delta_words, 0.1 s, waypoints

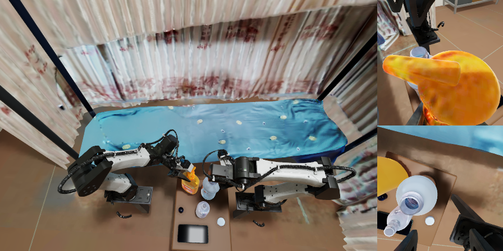R 180 789 252, -1 96 29, 95 -8 29, 57. L 23 825 270, 79 43 -43, -48 -1 -88, 36. Camera 1385, 2 83 55, 100 -2 0

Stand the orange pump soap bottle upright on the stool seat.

R right 0 tipaway 0 open 1 L left 1 down 1 near 10 tipnear 2 cw 3 tipright 2 close 36
